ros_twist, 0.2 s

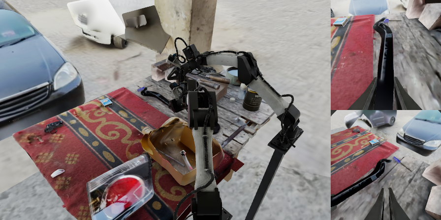R 656 -172 124, 59 60 -54, 71 -70 0, 9. L 521 -65 49, 80 -8 -60, -11 -99 -2, 33. Camera -166 640 758, 58 -55 -60, -69 -73 0

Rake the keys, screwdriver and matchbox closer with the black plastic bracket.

right_twist: {linear: {x: 0.000, y: 0.000, z: 0.000}, angular: {x: 0.00, y: 0.00, z: 0.00}}
right_gripper: {position: 0.008}
left_twist: {linear: {x: -0.046, y: -0.021, z: -0.060}, angular: {x: 0.09, y: 0.11, z: -0.20}}
left_gripper: {position: 0.027}
